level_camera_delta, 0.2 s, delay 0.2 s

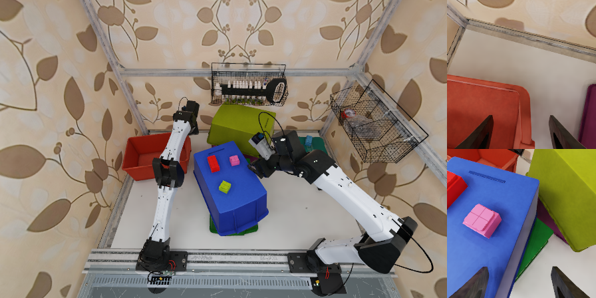R 119 587 431, -51 68 52, 71 0 70, 67. L -210 725 735, -29 81 51, 94 14 32, 61. Camera 888, -1 76 65, 100 1 0

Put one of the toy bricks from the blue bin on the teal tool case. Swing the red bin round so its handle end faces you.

R421465418500468500501 L498506503500499501501
